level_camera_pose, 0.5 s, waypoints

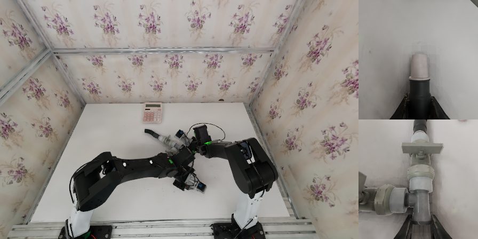R 20 765 437, -61 71 35, 52 2 85, 25. L 70 772 248, 54 83 -12, -51 22 -83, 28. Camera 791, 1 77 64, 100 -1 0
R505691359439571535552502585025 L517693312554583488449522417028

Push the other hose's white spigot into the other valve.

R505691359439571535552502585000 L513685312553585494458519411000
